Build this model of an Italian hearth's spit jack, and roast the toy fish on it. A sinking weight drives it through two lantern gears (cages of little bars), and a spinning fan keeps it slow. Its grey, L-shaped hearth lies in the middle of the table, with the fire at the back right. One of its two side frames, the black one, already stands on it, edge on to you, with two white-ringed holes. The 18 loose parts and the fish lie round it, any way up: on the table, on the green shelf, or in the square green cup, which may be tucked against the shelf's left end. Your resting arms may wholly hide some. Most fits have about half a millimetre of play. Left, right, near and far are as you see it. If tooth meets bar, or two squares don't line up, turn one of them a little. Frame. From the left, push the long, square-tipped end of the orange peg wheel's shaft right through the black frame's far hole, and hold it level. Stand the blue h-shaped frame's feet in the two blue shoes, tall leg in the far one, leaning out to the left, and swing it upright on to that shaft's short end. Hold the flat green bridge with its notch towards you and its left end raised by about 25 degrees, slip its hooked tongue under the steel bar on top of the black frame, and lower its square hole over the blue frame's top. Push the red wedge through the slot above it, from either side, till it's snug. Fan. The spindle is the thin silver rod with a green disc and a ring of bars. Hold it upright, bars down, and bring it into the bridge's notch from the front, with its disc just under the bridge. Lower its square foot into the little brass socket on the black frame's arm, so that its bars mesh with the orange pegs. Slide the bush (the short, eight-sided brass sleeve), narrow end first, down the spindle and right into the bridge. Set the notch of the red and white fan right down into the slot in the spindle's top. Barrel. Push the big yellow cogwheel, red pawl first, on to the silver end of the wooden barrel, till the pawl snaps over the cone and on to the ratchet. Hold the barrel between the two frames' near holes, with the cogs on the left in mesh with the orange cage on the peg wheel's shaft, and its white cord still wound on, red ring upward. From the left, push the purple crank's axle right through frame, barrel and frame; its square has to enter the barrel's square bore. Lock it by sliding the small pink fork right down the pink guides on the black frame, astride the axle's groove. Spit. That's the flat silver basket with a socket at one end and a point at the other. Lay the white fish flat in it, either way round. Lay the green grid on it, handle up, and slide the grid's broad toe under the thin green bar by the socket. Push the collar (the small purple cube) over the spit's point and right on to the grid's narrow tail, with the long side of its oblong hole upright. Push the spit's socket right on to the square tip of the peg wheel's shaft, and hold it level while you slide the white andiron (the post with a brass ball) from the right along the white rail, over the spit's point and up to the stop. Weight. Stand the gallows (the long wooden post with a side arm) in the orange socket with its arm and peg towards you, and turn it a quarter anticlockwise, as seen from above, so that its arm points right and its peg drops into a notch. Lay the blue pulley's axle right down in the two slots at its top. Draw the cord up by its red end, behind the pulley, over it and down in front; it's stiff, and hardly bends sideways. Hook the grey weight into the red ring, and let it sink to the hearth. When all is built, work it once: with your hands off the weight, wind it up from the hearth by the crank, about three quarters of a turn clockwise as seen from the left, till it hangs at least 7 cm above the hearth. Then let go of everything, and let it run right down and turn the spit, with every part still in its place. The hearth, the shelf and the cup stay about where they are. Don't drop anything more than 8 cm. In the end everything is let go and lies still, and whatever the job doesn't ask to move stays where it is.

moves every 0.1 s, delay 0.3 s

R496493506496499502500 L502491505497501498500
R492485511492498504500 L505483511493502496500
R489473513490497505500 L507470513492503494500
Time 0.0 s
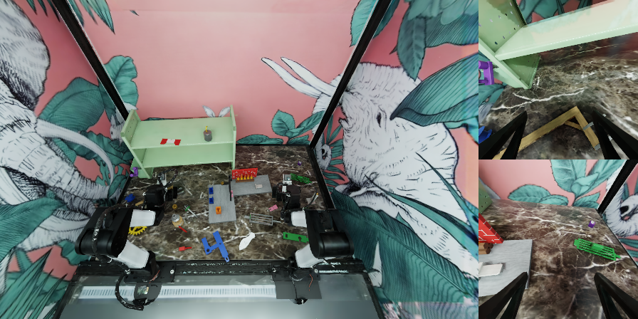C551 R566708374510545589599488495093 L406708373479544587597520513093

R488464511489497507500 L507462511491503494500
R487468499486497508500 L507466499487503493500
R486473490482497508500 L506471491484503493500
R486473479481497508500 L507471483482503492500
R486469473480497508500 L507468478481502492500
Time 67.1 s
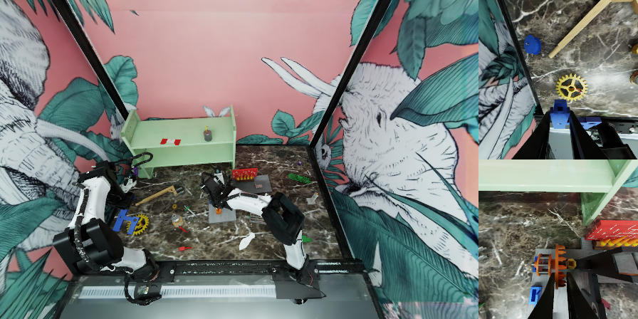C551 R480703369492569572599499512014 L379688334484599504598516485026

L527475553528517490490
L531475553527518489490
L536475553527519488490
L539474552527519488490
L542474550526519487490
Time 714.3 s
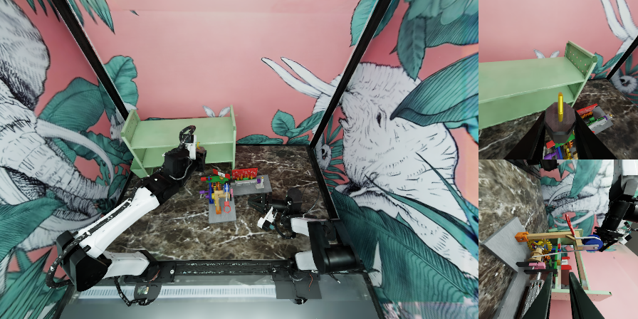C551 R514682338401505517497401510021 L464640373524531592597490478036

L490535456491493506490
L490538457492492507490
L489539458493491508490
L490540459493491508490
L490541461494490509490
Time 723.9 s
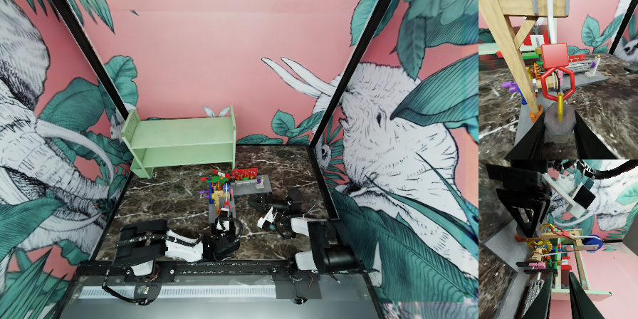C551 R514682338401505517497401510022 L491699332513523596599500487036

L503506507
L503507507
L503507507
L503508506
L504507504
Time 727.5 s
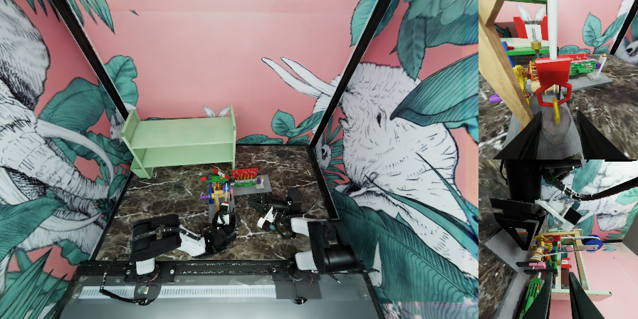C551 R514682338401505517497401510022 L492703340514522596599497486049

L480499483491508505500
L472502489488512508500
L473505491485517509500
L473511493483520511500
L474515492483523513500
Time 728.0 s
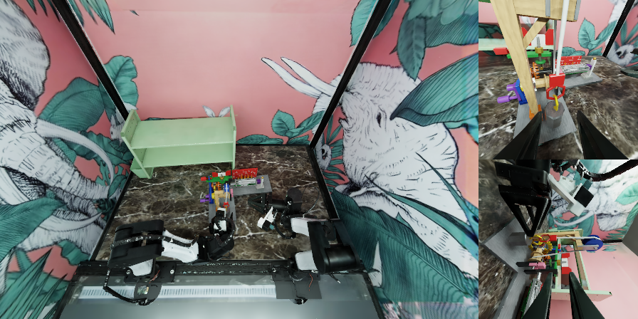C551 R514682338401505517497401510022 L489697331520524595598493482049

L475518491483526515500
L475520489484528517500
L474521489485530517495
L474522487487532516495
L475525487489534515500
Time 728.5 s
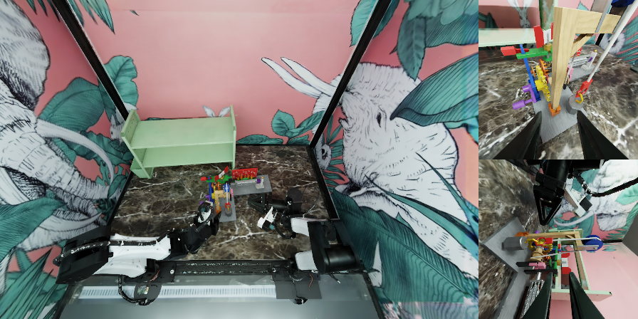C551 R514682338401505517497401510022 L476695333535539585594491466049

L477525486490536514500
L480523487493538511500
L483520487495540507500
L489517487499541502500
L495513486501542497500
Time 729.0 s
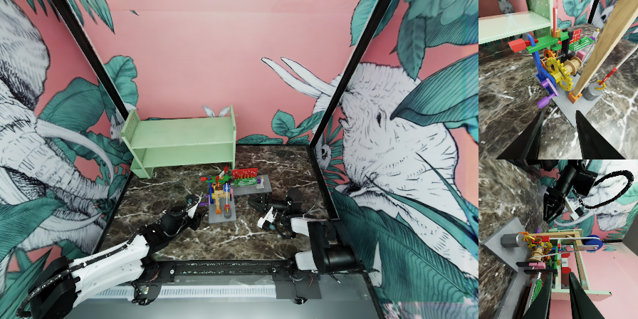C551 R514682338401505517497401510022 L459698337548554569583498444046

L501508488505542492495
L504500492508540488495
L508491498511538484500
L509485502514536482500
L511483498512528484500
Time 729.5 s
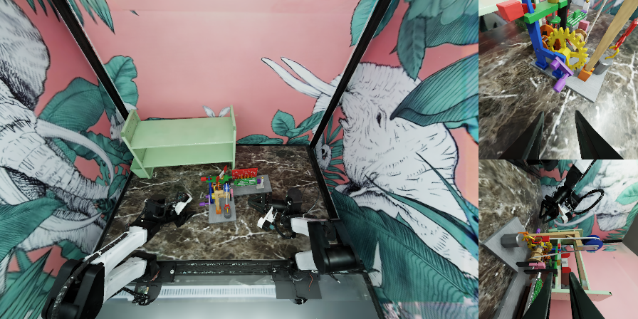C551 R514682338401505517497401510022 L449707339564558550564495423042

L511485495510525484500
L512487494508522484500
L509490497505520484500
L508491493503515486500
L508489492502514486500
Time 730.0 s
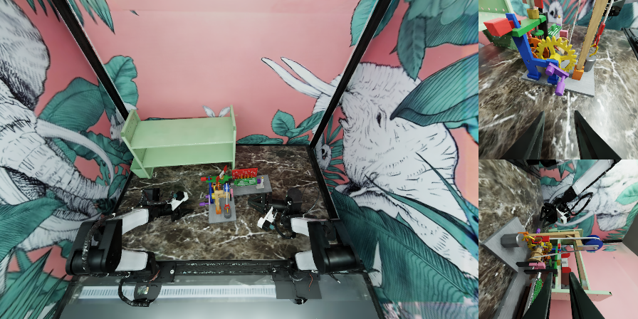C551 R514682338401505517497401510022 L448707343583545533538498407041

L509489492500513485500
L508491496499514485500
L508491495498513484500
L507490491497510486500
L506488487496507487500
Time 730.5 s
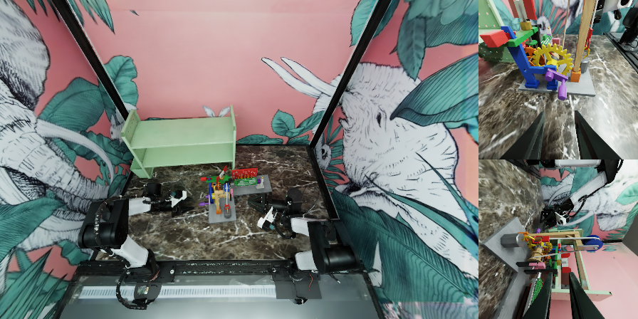C551 R514682338401505517497401510022 L449708347591535521521503402041

L506487486496504489500
L505487489495502490500
L505488490494502491500
L505489491494501491500
L504490492494501492500
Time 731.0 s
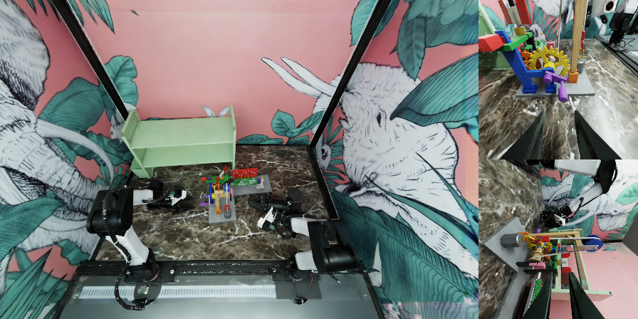C551 R514682338401505517497401510022 L449708347594531515514504401041

L503492494495501493500
L502495495496500495500
L501497498497500497500
hold
hold
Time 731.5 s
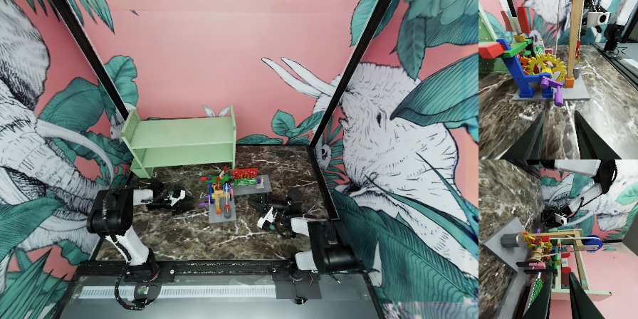C551 R514682338401505517497401510022 L450706345596525512513500401041

hold
hold
hold
L502503501
L505505501501500501500
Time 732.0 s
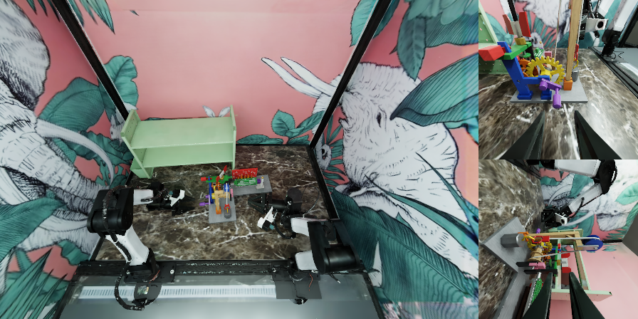C551 R514682338401505517497401510022 L451705345597523512513498401041

L507507502
L508508501
L509507501
L509508502
L509508502
L508509502
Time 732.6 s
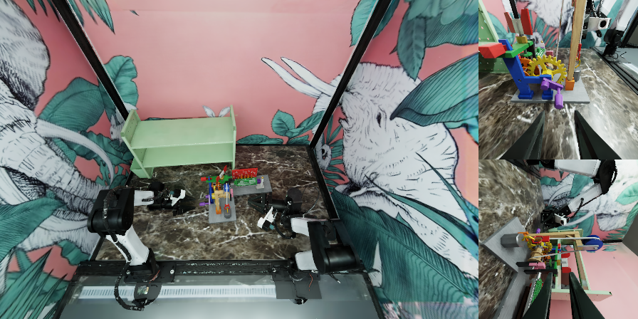C551 R514682338401505517497401510022 L452706346596523513514498401041

L508508502
L508508502
L509507502
L509507501501500503500
L508507502501500503500
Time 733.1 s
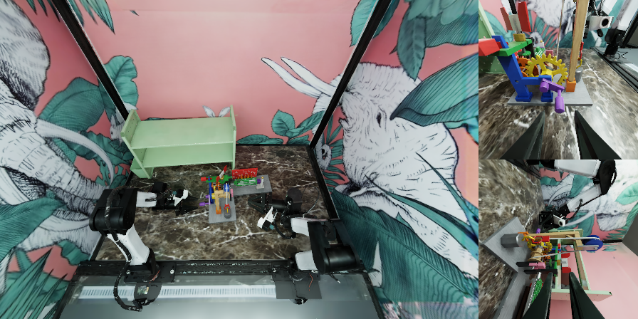C551 R514682338401505517497401510022 L454707346597522513513498401041

L508507502502499503500
L508508502502499504500
L508508502502499504500
L508507504502499504500
L508507504502499504500
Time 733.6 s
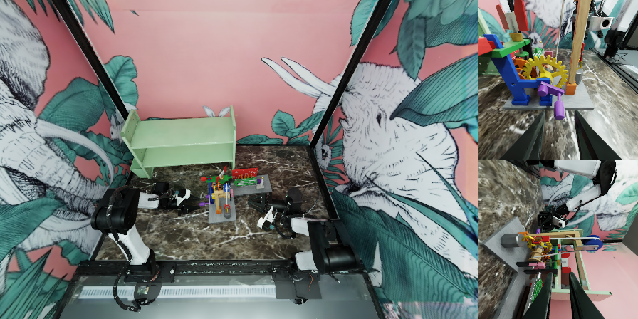C551 R514682338401505517497401510022 L457708346597521511512496401041

L508508503502498504500
L508508503502498504500
L506508503503498504500
L504506504503498504500
L502506504503498503500
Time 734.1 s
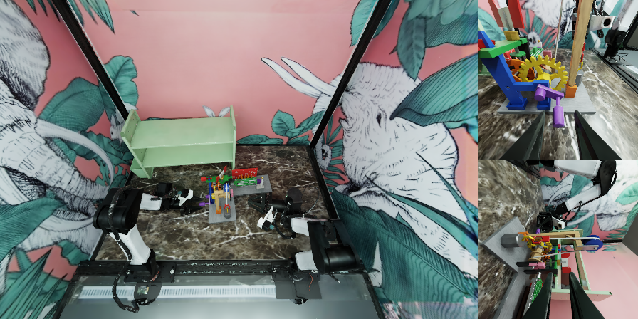C551 R514682338401505517497401510022 L460708346597521511512496401041

L501506503503498503500
L501506502503499503500
L501505502503499504500
L501504502502499503500
L501503501502499502500
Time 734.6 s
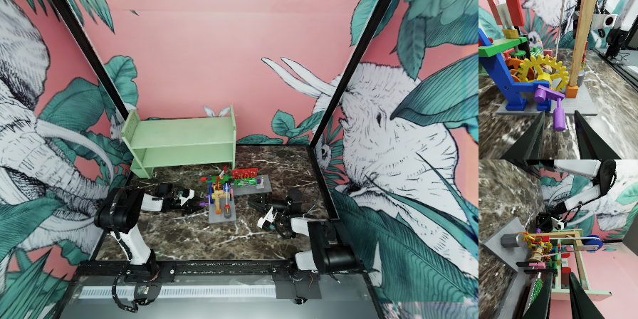C551 R514682338401505517497401510022 L461709347597522511512496401041

hold
hold
hold
hold
hold
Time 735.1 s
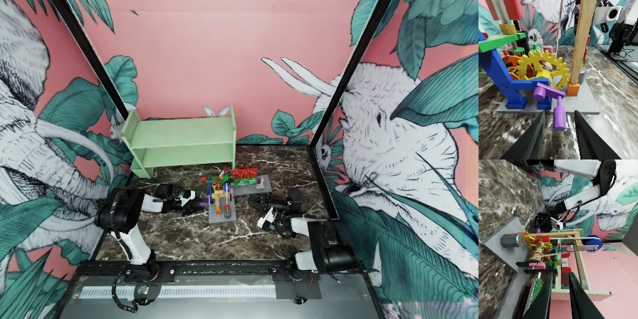C551 R514682338401505517497401510022 L461710347596524513514498401041

hold
L500499500500500500495
L500499500500500500495
L500499500500500500495
L500499500500500500495
L500499500500500500495
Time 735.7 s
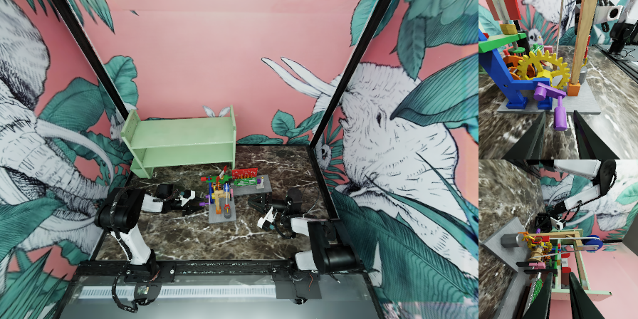C551 R514682338401505517497401510022 L461711347596524513514498401038

L500499500500500500495
L500499500500500500495
L500499500500500500495
L500499500500500500495
L500499500500500500495
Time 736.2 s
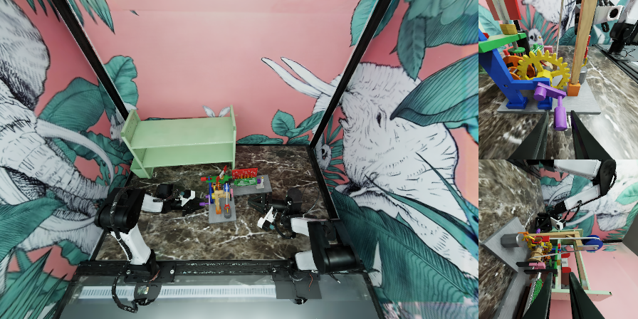C551 R514682338401505517497401510022 L461711347596524513514498401028

L500499500500500500495
L500499500500500500495
L500499500500500500495
L500499500500500500495
L500499500500500500495
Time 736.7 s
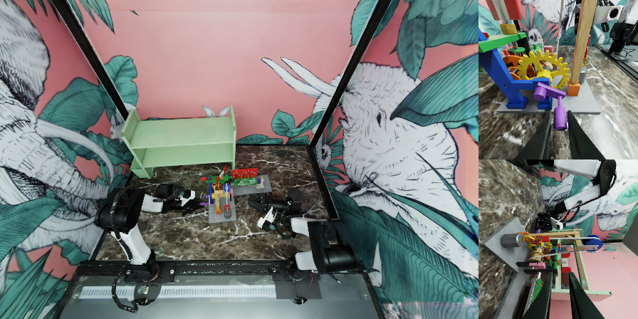C551 R514682338401505517497401510022 L461711347596524513514498401021

L500499500501500500495
L500499500501500500495
L500499501501500500495
L499504504501500500508
L499508507502500500500
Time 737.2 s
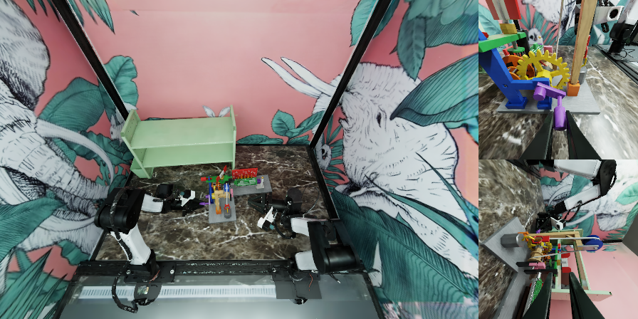C551 R514682338401505517497401510022 L461710347596524513514498401017

L498510512
L498513515
L498512519
L498510521503500500500
L498507523504500500500
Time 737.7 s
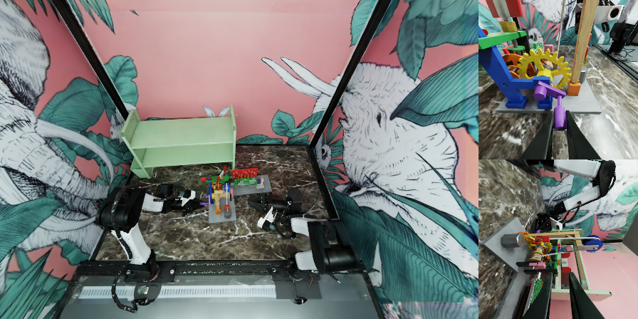C551 R514682338401505517497401510022 L461712348596524512514497401017

L497504524504500501500
L497500525505500501500
L497498525505500500500
L498495525506500500500
L498492524506500500500
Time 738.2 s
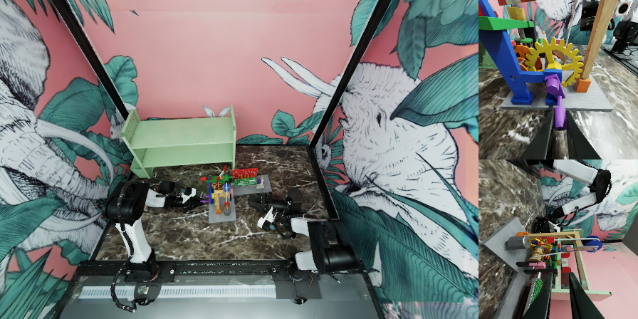C551 R514682338401505517497401510022 L460715353596525511513494401017

L498489523507500499500
L498486524508500499500
L499482524509501498500
L499478523509501498500
L499475520509501497500
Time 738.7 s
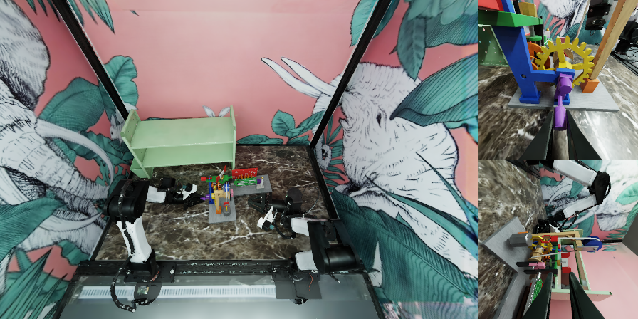C551 R514682338401505517497401510022 L460715356596527511514492401017

L499473515508502496500
L500470510508502496500
L501466508508502496500
L502463505509502496500
L503461501508503494500
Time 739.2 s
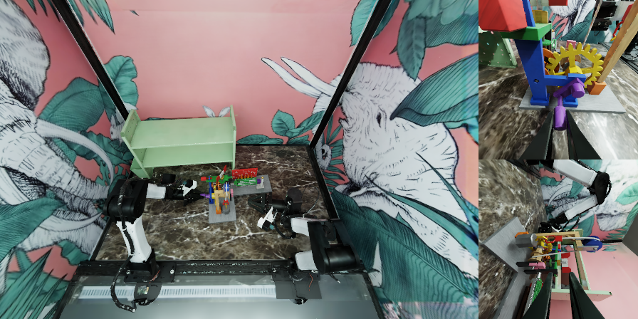C551 R514682338401505517497401510022 L459712361595529512515492401017

L503461495506503493500
L503463489504504492500
L503470483501504492500
L504477479499504492500
L504483476498504493500
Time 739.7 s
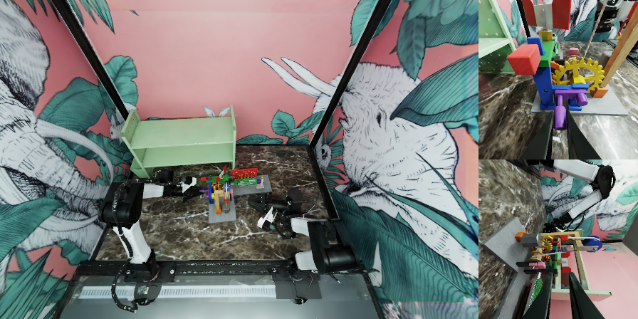C551 R514682338401505517497401510022 L459704363594531516516501401017

L504486475497504493500
L504489478496504493500
L504493479496503493500
L503496479495503493500
L504497478495504493500
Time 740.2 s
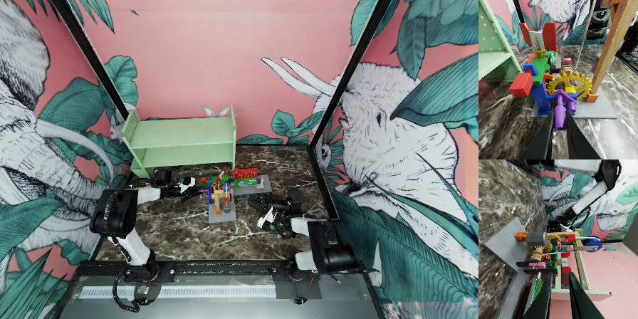C551 R514682338401505517497401510022 L459699359594530517516505401017

L504499479494504494500
L503502479494504494500
L503503478493504495500
L503504479493503495500
L503504482493503495500
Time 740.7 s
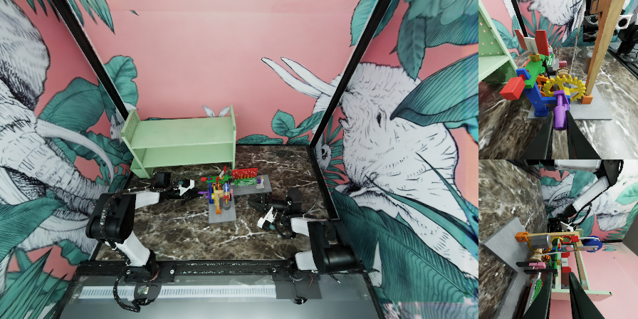C551 R514682338401505517497401510022 L460698356594528517516507402017

L503504484493503496500
L503504487493503496500
L502504487493503496500
L502504487493503496500
L502504488493503497500
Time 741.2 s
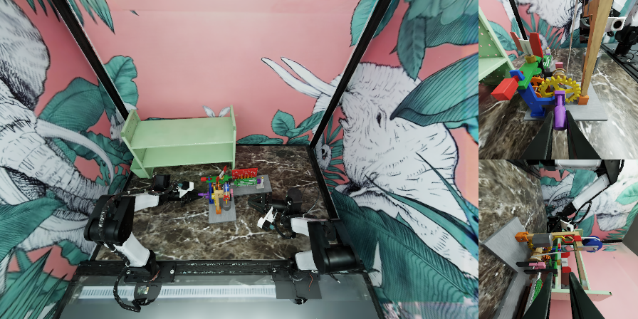C551 R514682338401505517497401510022 L460698354595527517516507402017

L502503491494502498500
L501502495496501498500
L501502497
hold
hold
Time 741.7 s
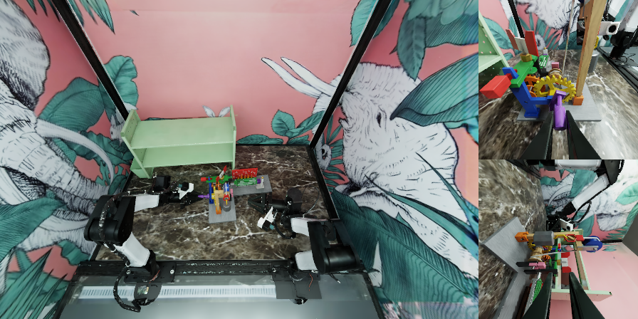C551 R514682338401505517497401510022 L460699351596525514514502401017

hold
hold
hold
hold
hold
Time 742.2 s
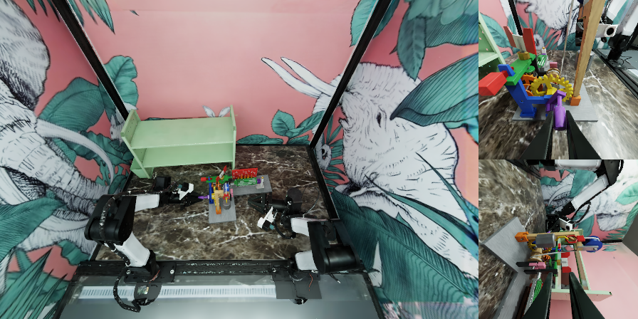C551 R514682338401505517497401510022 L460699350596524513514498401017

hold
hold
hold
hold
hold
